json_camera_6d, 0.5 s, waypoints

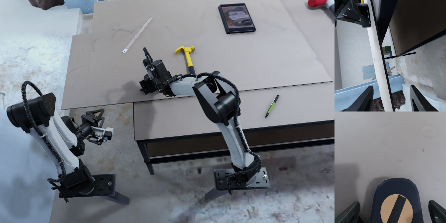R -82 -154 1000, -42 -23 88, 82 -52 26, 93. L -302 17 936, 47 -57 67, -17 69 70, 51. Camera 844, -1 -47 -88
{"right": {"position": [-0.082, -0.154, 1.000], "rotation": [-0.395, -0.826, -0.402, 0.817, -0.516, 0.257], "gripper": 0.093}, "left": {"position": [-0.302, 0.017, 0.936], "rotation": [0.866, 0.444, -0.230, -0.168, 0.691, 0.703], "gripper": 0.051}}

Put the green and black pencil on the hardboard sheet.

{"right": {"position": [-0.050, -0.161, 0.950], "rotation": [-0.365, -0.843, -0.395, 0.847, -0.477, 0.234], "gripper": 0.093}, "left": {"position": [-0.302, 0.017, 0.936], "rotation": [0.866, 0.444, -0.230, -0.168, 0.691, 0.703], "gripper": 0.052}}
